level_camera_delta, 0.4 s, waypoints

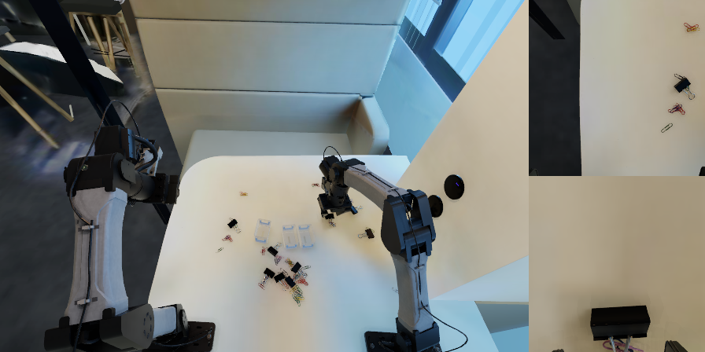R 251 813 483, 1 100 -3, 99 -1 13, 55. L -267 530 376, 2 88 47, 100 -1 -2, 92. Camera 846, 1 78 63, 100 -1 0

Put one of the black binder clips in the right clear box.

R500524502502501500499 L500500500
